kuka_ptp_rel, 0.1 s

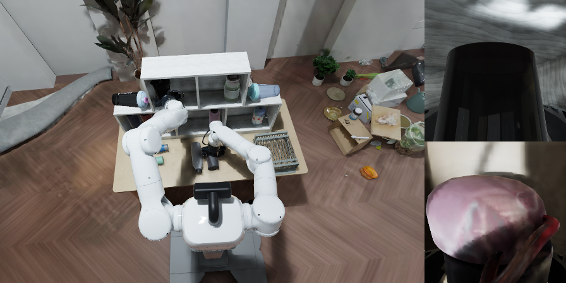R joints -19 -81 -4 -50 158 53 -61, 459 -11 26, -14 12 -98, 7 -99 -13, 78. L joints -38 -81 70 -77 10 17 -39, 700 251 358, 83 39 -40, -43 91 0, 73. Camera -185 7 1361, 50 -2 -87, -3 -100 0

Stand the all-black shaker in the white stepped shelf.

R: PTP_REL {A1 0.03, A2 0.08, A3 0.02, A4 -0.11, A5 0.04, A6 -0.03, A7 -0.03}
R: GRIP(36.9)
L: PTP_REL {A1 -0.03, A2 0.01, A3 0.00, A4 -0.12, A5 -0.01, A6 0.51, A7 0.01}
L: GRIP(78.8)
